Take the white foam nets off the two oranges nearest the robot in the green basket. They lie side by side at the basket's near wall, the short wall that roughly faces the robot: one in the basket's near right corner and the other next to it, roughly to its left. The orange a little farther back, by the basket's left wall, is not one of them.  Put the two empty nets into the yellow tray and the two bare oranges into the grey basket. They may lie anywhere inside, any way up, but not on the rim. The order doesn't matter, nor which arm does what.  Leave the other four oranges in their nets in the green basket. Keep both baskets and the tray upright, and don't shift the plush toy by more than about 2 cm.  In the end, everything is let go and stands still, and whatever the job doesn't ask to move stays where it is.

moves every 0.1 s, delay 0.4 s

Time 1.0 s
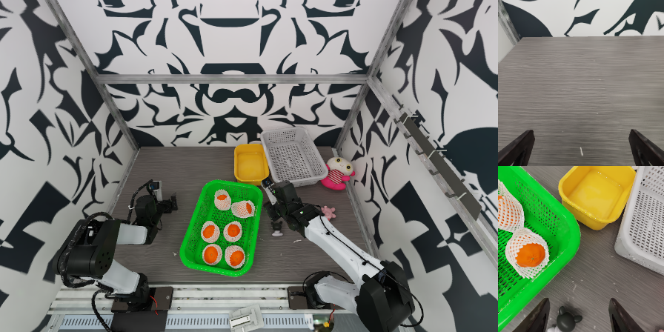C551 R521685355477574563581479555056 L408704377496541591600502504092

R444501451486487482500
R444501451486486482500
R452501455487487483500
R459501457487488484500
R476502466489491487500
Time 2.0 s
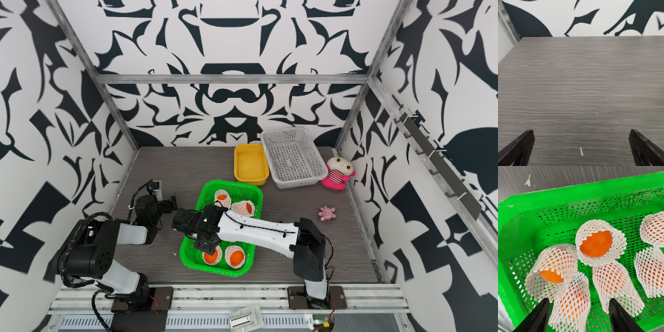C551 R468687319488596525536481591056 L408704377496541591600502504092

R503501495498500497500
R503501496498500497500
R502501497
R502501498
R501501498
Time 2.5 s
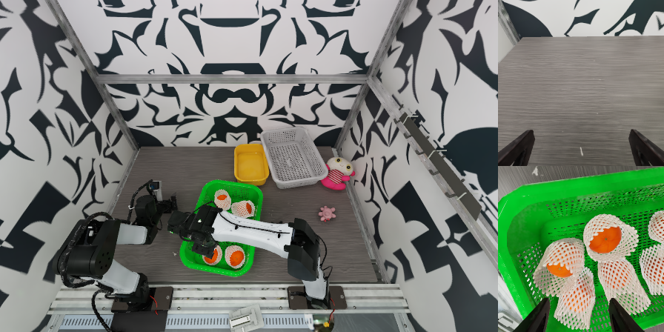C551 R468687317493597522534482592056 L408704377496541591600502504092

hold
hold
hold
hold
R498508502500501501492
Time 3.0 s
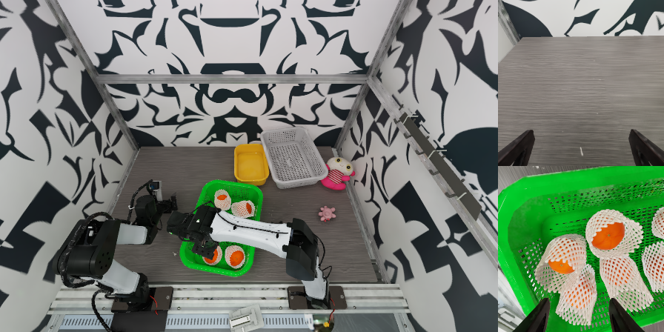C551 R469687316495598520533483593056 L408704377496541591600502504092

R497516503501502501492
R497526505501502501495
R498533506
R498533509
R497530512
R497525512
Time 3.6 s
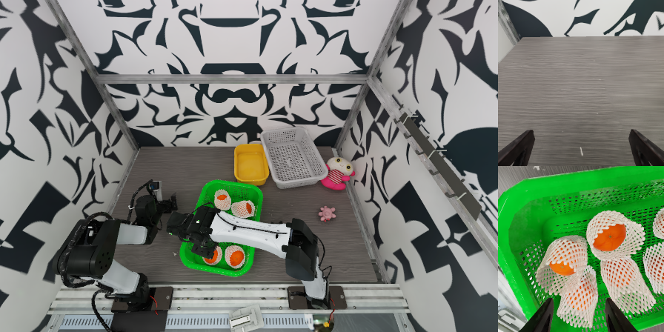C551 R468689316495598520534483592049 L408704377496541591600502504092

R498521513
R499515510
R499510507
R500506505
R501506504
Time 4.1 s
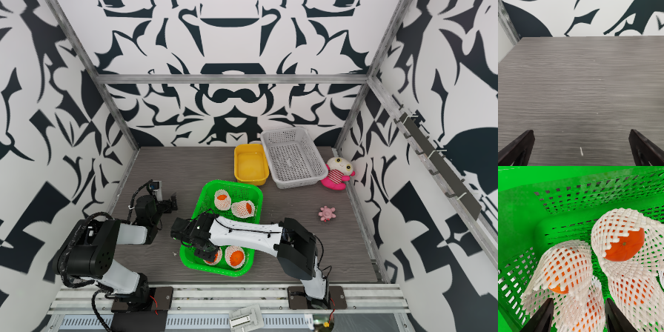C551 R468699317496598520535483592048 L408704377496541591600502504092

R503506504
R503506504
R503505503
R502502502
R500501501500500500460
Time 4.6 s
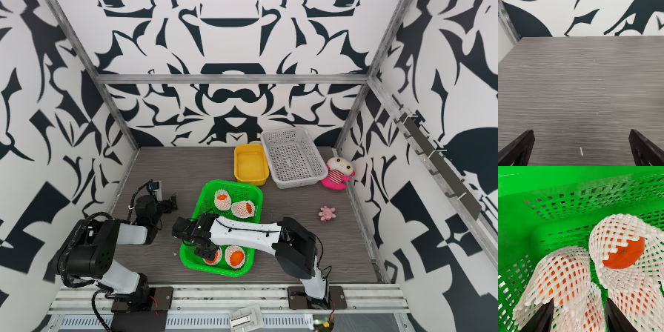C551 R467701318494598521536483592048 L408704377496541591600502504092

R500500501500501500460
R500500501500501500471
R500500500500501500492
R497495502
R494490506
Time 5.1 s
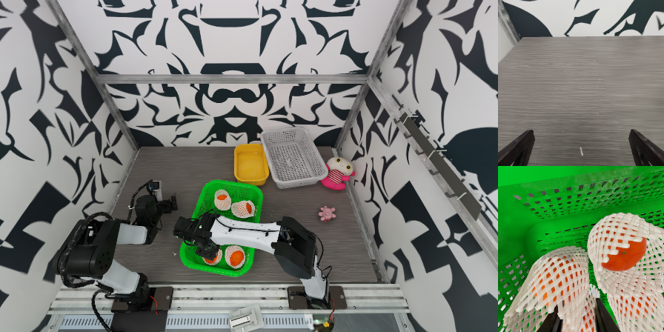C551 R468702319494598521535483592018 L408704377496541591600502504092

R494468506
R496448504
R503431507
R510427510500500500500
R521438522500500499499
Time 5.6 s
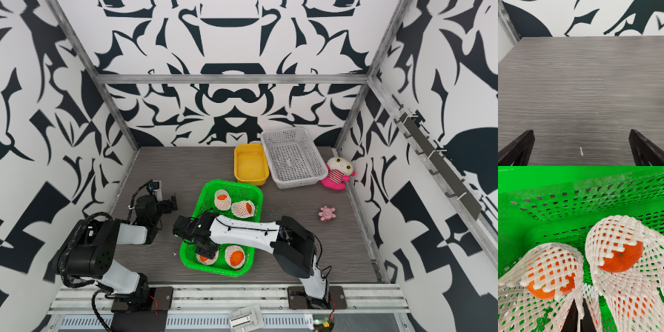C551 R467701320495598521536482592001 L408704377496541591600502504092

R528450530500499498500
R527467526500499497500
R520477518499498497500
R512489505499497497500
R505495497499496497500
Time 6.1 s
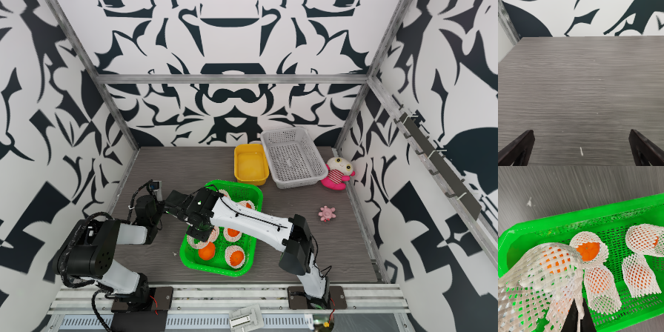C551 R464675328487596524539482591001 L408704377496541591600502504092

R503498495499497498500
R502498496
R500497497
R500497497
R500497497
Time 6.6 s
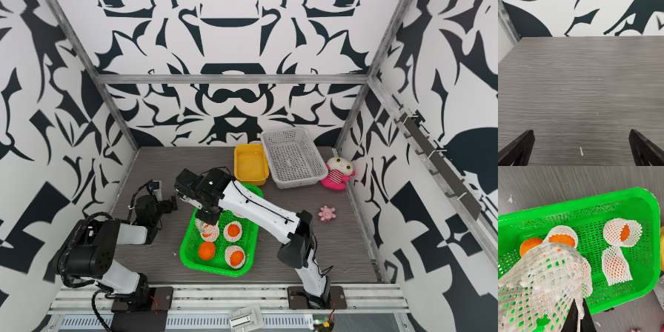C551 R471668335489596525539481590001 L408704377496541591600502504092

R499497498
R499497498
R499497499
hold
hold
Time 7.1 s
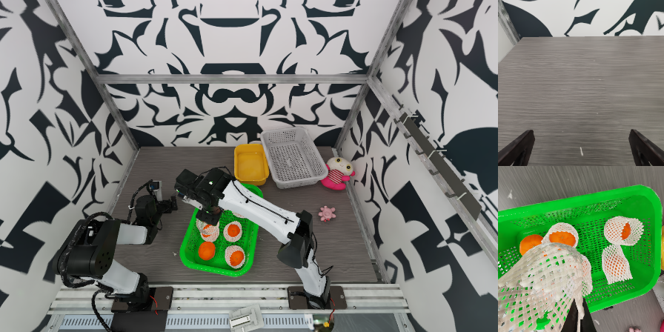C551 R471668335490596525538481591001 L408704377496541591600502503092

hold
hold
hold
R505500509500503501500
R510500518501505501500
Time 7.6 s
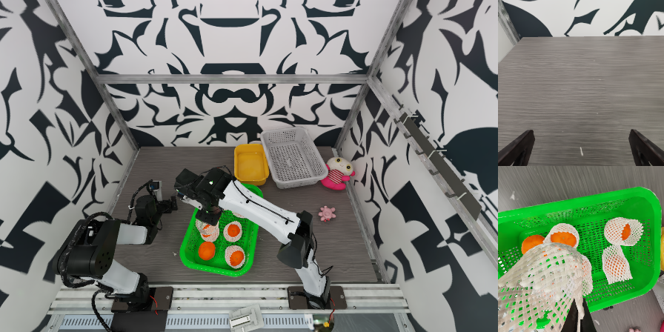C551 R471667335489596525537481591001 L408704377496541591600502503092

R523499541503511503500
R534498561506517505500
R543496576508521507500
R545489580510522509500
R543486581512521510500
R542486581512520509500
R541490581512521509500
R539495584512521509500
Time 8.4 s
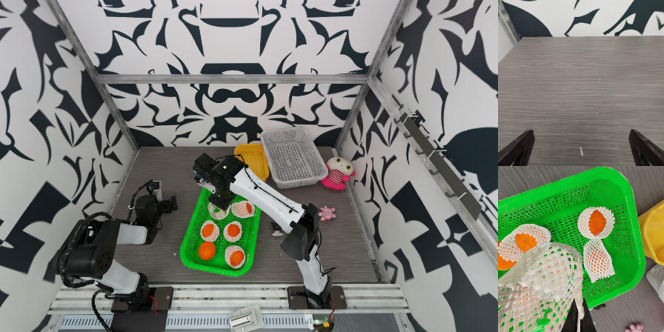C551 R482670353492596527554481582001 L408704377496541591600502503092

R538511583512524508500
R538521582512528509500
R535532579513531510500
R533540579514534511500
R519552575512528509500
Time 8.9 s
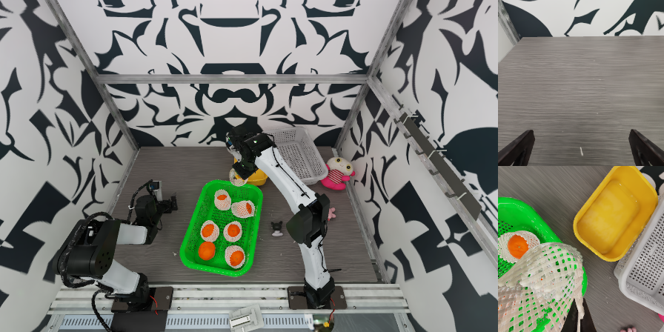C551 R501667383493591540577479560001 L408704377496541591600502503092

R505560573511521507500
R494558562509513505500
R489547554509508504500
R492526540509506503500
R496511531509505503500
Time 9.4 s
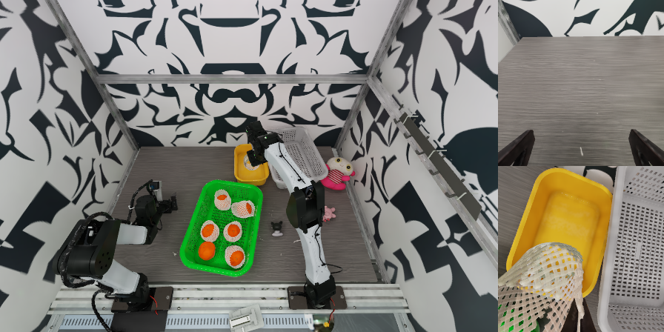C551 R514685410501587549594483529001 L408704377496541591600502503092

R500503520507505502500
R503504513505504501500
R504502510504504501500
R504501509504504501500
R504502508503504501540
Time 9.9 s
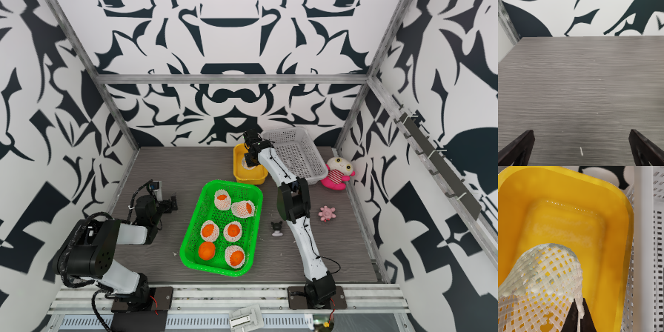C551 R510703424502585552596484522001 L408704377496541591600502503092

R505502508503504500540
R504494502502503500527
R503487496
R502471486
R502456479
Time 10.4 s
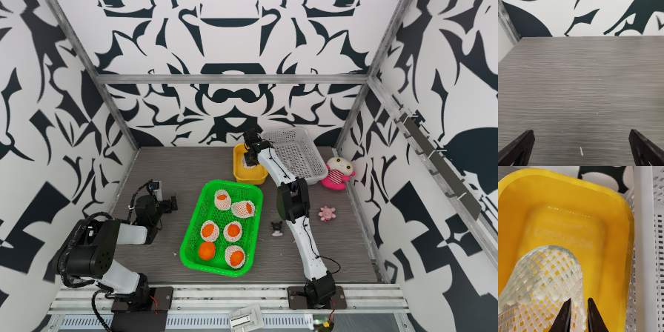C551 R510703426502584554597484521027 L408704377496541591600502503092

R501450473501497499514
R498447472502494499514
R492458456502484496508
R487472441501475493500
R481482425500466490500
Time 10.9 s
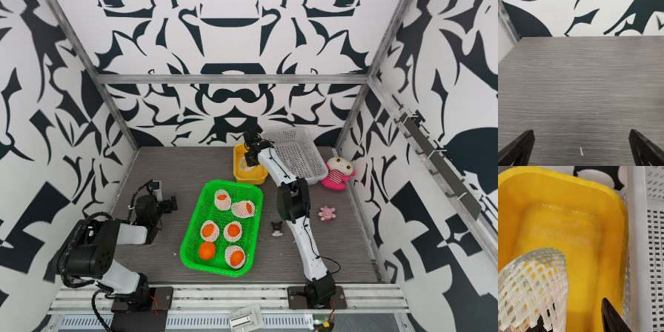C551 R511701424504584554597484519045 L408704377496541591600502503092

R473478425503460491500
R470475426505457493500
R471477426505456493500
R473480424503456493500
R474484422502456492500
